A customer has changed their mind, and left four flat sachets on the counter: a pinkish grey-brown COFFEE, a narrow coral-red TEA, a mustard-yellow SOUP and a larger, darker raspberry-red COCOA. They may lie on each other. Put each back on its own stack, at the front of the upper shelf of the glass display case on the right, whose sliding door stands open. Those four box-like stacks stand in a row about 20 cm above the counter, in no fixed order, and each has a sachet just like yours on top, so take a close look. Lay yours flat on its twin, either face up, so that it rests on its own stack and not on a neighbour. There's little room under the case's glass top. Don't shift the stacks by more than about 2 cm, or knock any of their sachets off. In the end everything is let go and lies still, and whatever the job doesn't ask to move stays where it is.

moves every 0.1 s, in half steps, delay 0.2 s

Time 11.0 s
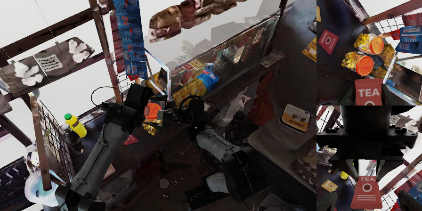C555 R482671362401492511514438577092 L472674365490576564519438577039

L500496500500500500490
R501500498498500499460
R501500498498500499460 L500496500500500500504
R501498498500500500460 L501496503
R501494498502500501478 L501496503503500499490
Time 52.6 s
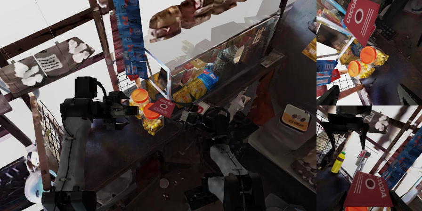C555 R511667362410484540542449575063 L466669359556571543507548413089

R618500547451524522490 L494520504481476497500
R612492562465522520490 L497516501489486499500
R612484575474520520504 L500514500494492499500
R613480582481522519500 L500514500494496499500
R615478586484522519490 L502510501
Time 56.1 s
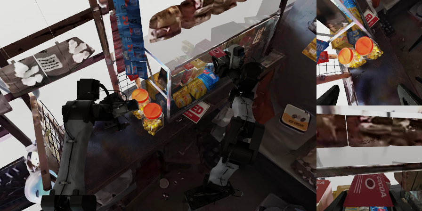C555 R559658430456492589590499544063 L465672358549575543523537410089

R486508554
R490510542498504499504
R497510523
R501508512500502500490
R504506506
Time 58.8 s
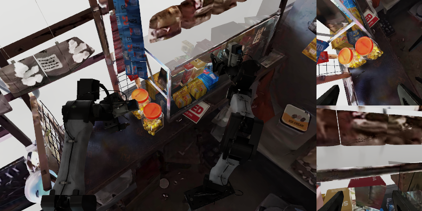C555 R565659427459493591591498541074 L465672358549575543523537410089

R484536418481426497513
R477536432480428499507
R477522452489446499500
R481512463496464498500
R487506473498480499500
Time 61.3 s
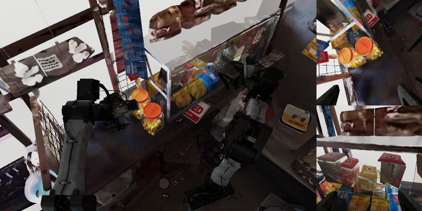C555 R565662411425499566566502575092 L465672358549575543523537410089

done
